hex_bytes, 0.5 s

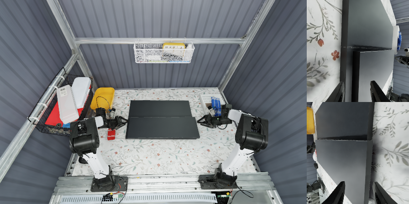R 338 820 475, -72 65 25, 68 74 3, 43. L -198 839 484, 71 58 39, 61 -79 6, 42. Camera 887, 0 78 63, 100 -1 0

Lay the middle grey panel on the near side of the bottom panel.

74180E7C38647C58208397628007BA7F1810807862
